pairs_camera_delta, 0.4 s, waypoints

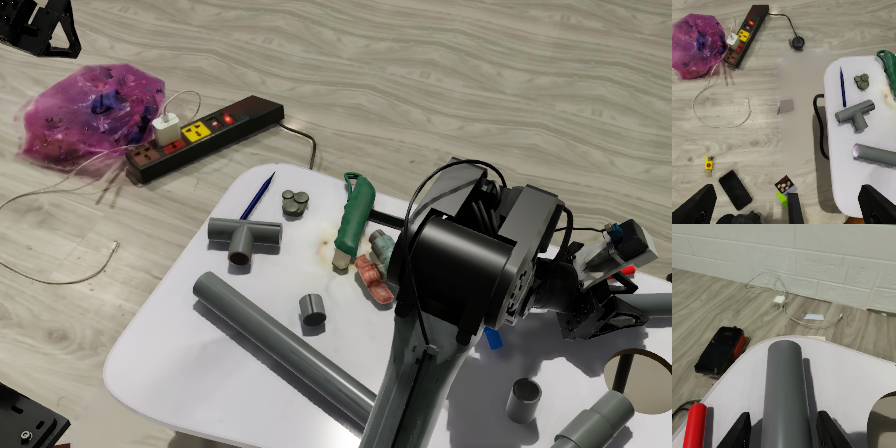R 354 95 984, 93 22 30, 4 75 -66, 44. L -313 -196 854, 25 25 94, 88 34 -32, 95. Camera 817, 0 -66 -75

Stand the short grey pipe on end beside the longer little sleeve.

R: position x=-2 y=+4 z=+1 rotation rx=+0.0 ry=-0.1 rz=+0.0 grip=-44
